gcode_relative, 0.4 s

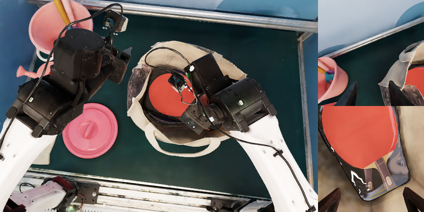R 310 -102 240, 25 3 -97, 83 -53 20, 96. L 408 133 345, 82 -20 -54, -34 -93 -17, 49. Camera 150 7 803, 25 2 -97, 11 -99 1

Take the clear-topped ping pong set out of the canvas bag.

T1 G91 G1 X0.1 Y0.1 Z0.7 A0.0 B0.1 C0.0 S96.9
T2 G91 G1 X-7.6 Y-18.4 Z-2.6 A0.4 B0.1 C-2.5 S50.1
